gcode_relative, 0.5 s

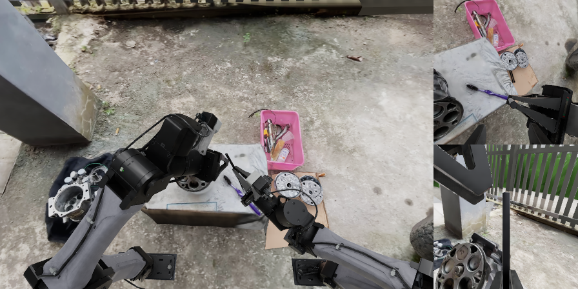R 261 5 520, 71 70 8, 69 -72 13, 7. L 263 59 593, 37 -57 -73, -47 -79 39, 42. Camera 50 47 1106, 45 3 -89, 3 -100 -2

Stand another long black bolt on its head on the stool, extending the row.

T1 G91 G1 X0.0 Y0.0 Z0.0 A0.0 B0.0 C0.0 S0.0
T2 G91 G1 X9.1 Y-23.4 Z-16.9 A0.7 B3.4 C-0.1 S42.2
